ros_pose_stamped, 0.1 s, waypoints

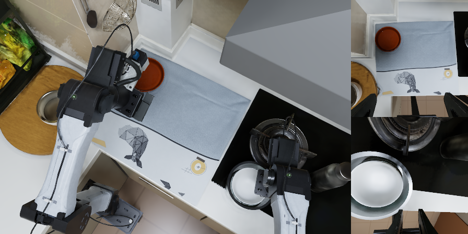R 281 -174 162, 17 -20 -97, 26 -94 24, 23. L 271 268 315, 48 -2 -88, -1 -100 2, 92. Camera 42 7 1055, 29 17 -94, 51 -86 0
right_pose: {position: {x: 0.2814, y: -0.1736, z: 0.1625}, orientation: {x: 0.982, y: 0.140, z: 0.069, w: 0.110}}
right_gripper: {position: 0.0230}
left_pose: {position: {x: 0.2706, y: 0.2684, z: 0.3152}, orientation: {x: 0.968, y: -0.002, z: 0.249, w: 0.009}}
left_gripper: {position: 0.0922}

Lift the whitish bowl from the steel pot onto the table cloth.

right_pose: {position: {x: 0.2840, y: -0.1663, z: 0.1460}, orientation: {x: 0.977, y: 0.140, z: 0.055, w: 0.148}}
right_gripper: {position: 0.0184}
